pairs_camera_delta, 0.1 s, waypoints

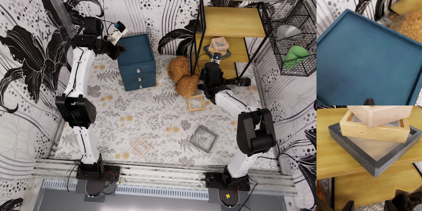R 278 -193 935, 27 -60 75, 96 24 -15, 30. L -168 -265 855, 53 -15 84, 70 64 -33, 0. Camera 922, 0 -46 -89

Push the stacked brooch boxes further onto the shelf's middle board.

R: position x=+13 y=-33 z=+4 rotation rx=+2.0 ry=+0.3 rz=+1.6 grip=-1 | L: position x=+0 y=+0 z=+0 rotation rx=+0.0 ry=+0.2 rz=+0.1
